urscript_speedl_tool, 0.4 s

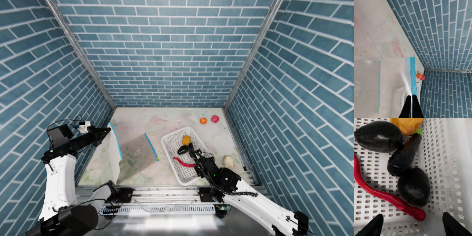R 162 706 215, -10 80 59, 89 -19 41, 77. L -388 516 341, 44 40 80, 37 -90 24, 3. Camera 801, 0 77 64, 100 -1 0

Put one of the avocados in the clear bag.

speedl(in_tool([-0.003, -0.001, 0.007, 0.00, 0.02, 0.00]), a=5) # right
rq_move(45) # right
speedl(in_tool([0.000, 0.000, 0.000, 0.00, 0.00, 0.00]), a=5) # left
rq_move(255) # left
